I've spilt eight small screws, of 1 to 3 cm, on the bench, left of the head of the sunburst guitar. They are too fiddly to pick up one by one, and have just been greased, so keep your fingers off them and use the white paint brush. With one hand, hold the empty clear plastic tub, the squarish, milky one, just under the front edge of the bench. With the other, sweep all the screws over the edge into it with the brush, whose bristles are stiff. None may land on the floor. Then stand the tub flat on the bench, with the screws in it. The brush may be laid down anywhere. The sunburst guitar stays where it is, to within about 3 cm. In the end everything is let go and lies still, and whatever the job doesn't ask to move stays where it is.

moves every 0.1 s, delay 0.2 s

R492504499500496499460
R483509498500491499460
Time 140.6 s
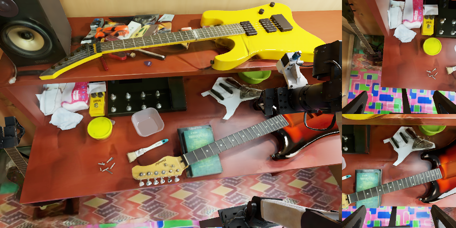C561 R578620334493587549599499516094 L397621305490588547598502518094

R471515497500484498466
R463516496501480497486
R470510498503483498493
R470509499504482498500
R468510499504481498500
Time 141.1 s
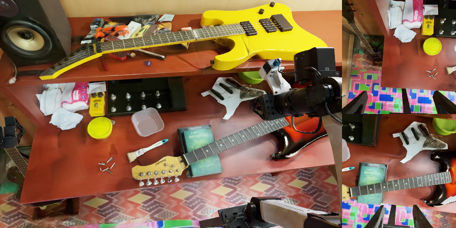C561 R570626332487589544595498531042 L397621305490588547598502518094

R469509499504482498500
R467511498503481498500
R466512499504480498500
R470510499504483498500
R468511498503482498500
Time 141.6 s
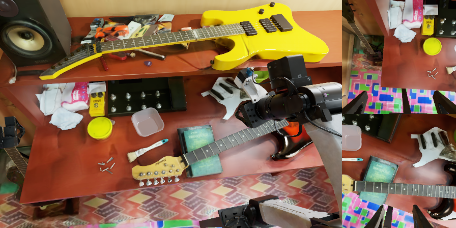C561 R558632331480589540585496552042 L397621305490588547598502518094

R466511499504480498500
R470511499503483499500
R468515500502482498500
R465517500501480498500
R468515500501482498500
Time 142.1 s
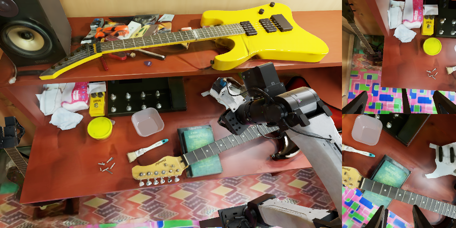C561 R546638329473589536571492570042 L397621305490588547598502518094

R466517499501481498500
R463517498501479499500
R467515497501481499500
R465517497500480499500
R463518496500479499500
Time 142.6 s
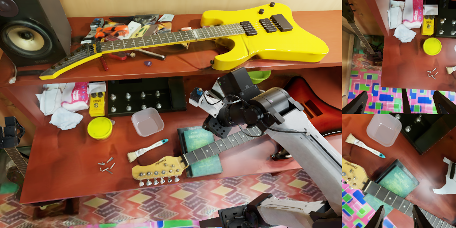C561 R535643329470590531554490583042 L397621305490588547598502518094

R466515496500481500500
R464517496500480500500
R462517495500479500500
R466514495500481500500
R463515495500480500500
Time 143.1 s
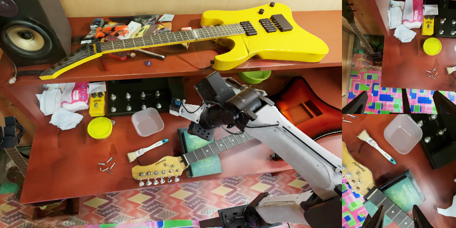C561 R522651328466592522531489594042 L397621305490588547598502518094

R460512496501478500500
R464507498501481501500
R461510497501479501500
R461512496500478501500
R465510495500480501500
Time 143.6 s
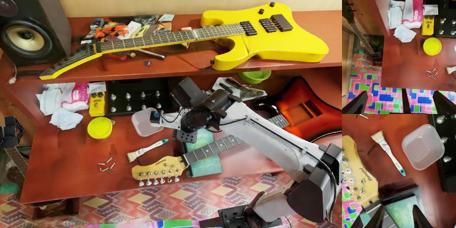C561 R509659326466593512508490599042 L397621305490588547598502518094

R464515494500480501500
R464518493500479500500
R465518494500480501500
R466524494499481501500
R470528493499481501500
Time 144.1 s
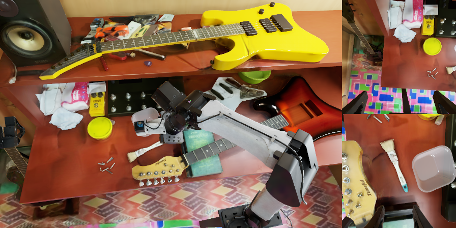C561 R497666325467594504484490598042 L397621305490588547598502518094

R470530494499482501500
R475523495499485501500
R478519495499487502500
R481516496500489502500
R483516496499490502500
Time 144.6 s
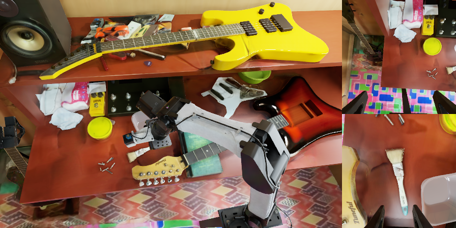C561 R488679324469595497466492594042 L397621305490588547598502518094

R484516495499491501500
R486514495498492501500
R488510495498493502500
R489508495498494502500
R489508494498495502500
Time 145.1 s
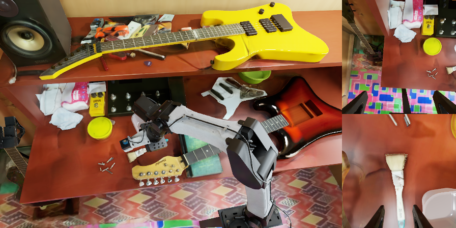C561 R485685324470595495458491590042 L397621305490588547598502518094

R490509493498495501500
R490511493498495501500
R492509493497495500500
R493506494497496500500
R494504494497497500500
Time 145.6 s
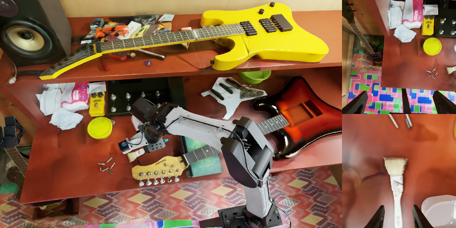C561 R483687324469595495455490589042 L397621305490588547598502518094

R495502493497497501500
R496502493497497501500
R496502493497497501500
R496502493497497500500
R496502493497498500500
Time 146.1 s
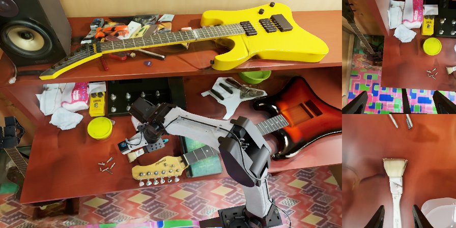C561 R482688325469595495454490588042 L397621305490588547598502518094

R496502493497498500500
R496502493497498500500
R496502493497498500500
R496502493497498500500
R497502493497498500500
R499502495
R501501497
R501501498
hold
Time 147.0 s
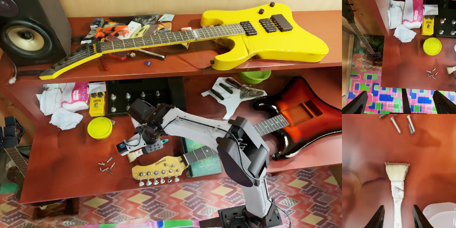C561 R481689323469595493452491587042 L397621305490588547598502518094

hold
hold
hold
hold
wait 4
R499502501501500501500
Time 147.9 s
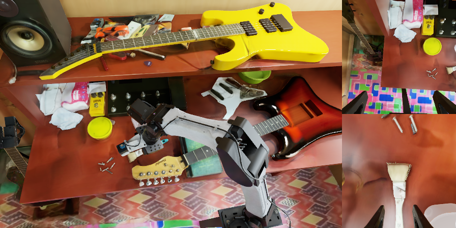C561 R481689323469595492452492587042 L397621305490588547598502518094

R498505502502500501500
R497507502503500502500
R497510502504500502500
R499513501504500501500
R499512501504500501500
R499511503504500501500
R499512503505501501500
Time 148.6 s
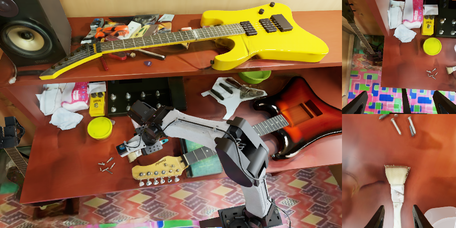C561 R480691323467594493451489587042 L397621305490588547598502518094

R500512503504501500500
R501514502504501500500
R501514503504501500500
R502513503503501499500
R502513503503501499500
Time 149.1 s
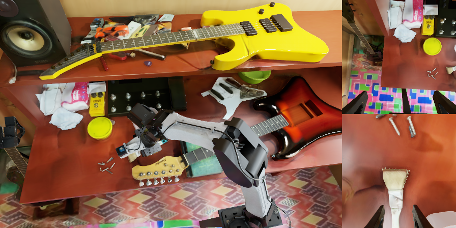C561 R478693323465594495451486586042 L397621305490588547598502518094

R502513503503501499500
R502512502503501499500
R503514501
R503515501
R504514501
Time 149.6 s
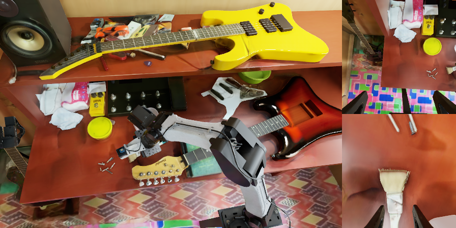C561 R478696324465593497451485586042 L397621305490588547598502518094

R504514501
R504515501
R500500500500500500500
hold
hold
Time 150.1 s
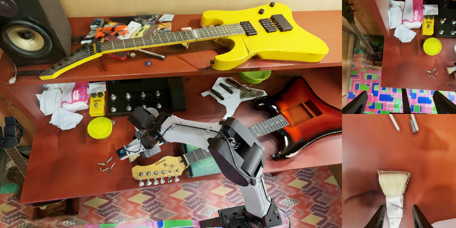C561 R478697324464593497451484586042 L397621305490588547598502518094

hold
hold
R500500501500500500460 L506502497501502502460
R500500500500500500460 L513505493501504504460
R499500500500500500480 L522507489502507507464
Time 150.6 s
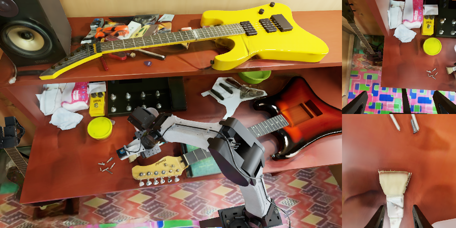C561 R478697324465593497451485586031 L397622305490588547598502518085

R500500501500500500480 L526504487504508510484
R500500501500500500480 L528504485505508512492
L528505485506508514500
R501490500500503500490 L528507485506507514500
R502480500499506499490 L527508485506506514500
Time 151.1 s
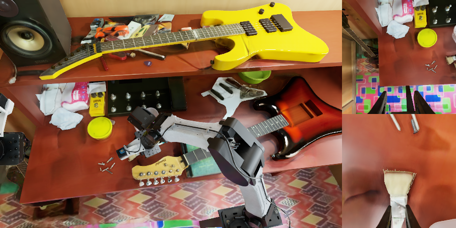C561 R478697324465594496451485586021 L407625300489587548599509506040

R504465501499510499490 L523507487506504514500
R504452501499514498490 L520507488506503513500
R505451501500514499490 L512504492506499511500
R507454501500518498490 L513504490506499511500
R510462500498522497490 L517505488506500512500
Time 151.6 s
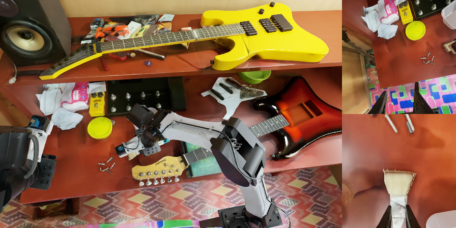C561 R479694323467594495455489589021 L423630293485583554596525487040

R512471500497526495490 L522509485506503513500
R512475501497528495490 L521510484506502514500
R511476501498529495490 L518510486507501515500
R511476502498529496490 L518509488507501515500
R510476503499529496490 L518509490508501515500
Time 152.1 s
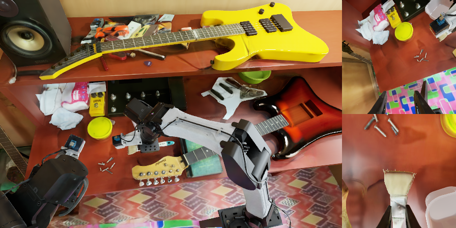C561 R481684323473596498479496598021 L438634287484577562588540474040

R510477503499530496490 L519509492508501515500
R510478503499530496490 L519509495508502515500
R510480502499530496490 L519507497509504515500
R510483502498530496490 L520507499509505515500
R511485502498529495490 L522507500509507515500
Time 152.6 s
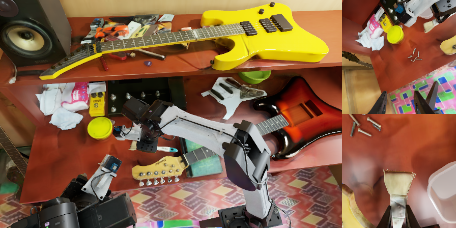C561 R484681322480598500512502599021 L452639283478571567576555466040

R510487502498529495490 L524507502509508515500
R511490502498529494490 L525506503508509515500
R512494501497529493490 L527506505508510515500
R512497501497529492490 L529505507508510514500
R512499501496529492490 L532503508509512514500
